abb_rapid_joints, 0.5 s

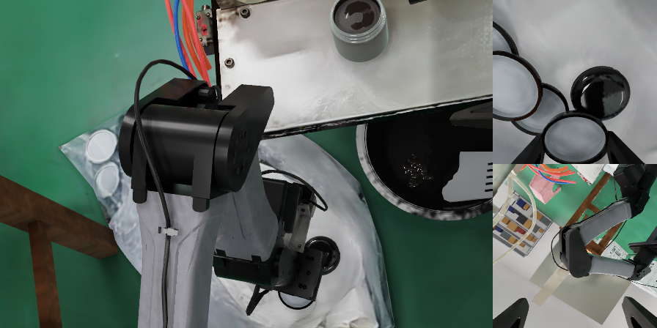R joints -5 64 56 -59 -64 73, 228 -95 553, 24 89 -40, -80 -5 -60, 92. L joints -26 157 43 30 1 5, 217 125 42, 9 -6 -99, -53 -85 1, 59. Camera 18 -5 1013, 36 15 -92, -24 -94 -25
T_ROB_R: MoveAbsJ [-5.0,64.4,56.1,-58.9,-63.8,73.4], vmax, fine, tool0;
T_ROB_R: g_MoveTo 92.0;
T_ROB_L: MoveAbsJ [-25.7,157.2,43.3,30.4,1.1,5.2], vmax, fine, tool0;
T_ROB_L: g_MoveTo 58.9;

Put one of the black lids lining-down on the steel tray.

T_ROB_L: MoveAbsJ [-22.6,125.6,21.3,32.7,13.9,3.6], vmax, fine, tool0;
T_ROB_L: g_MoveTo 51.9;
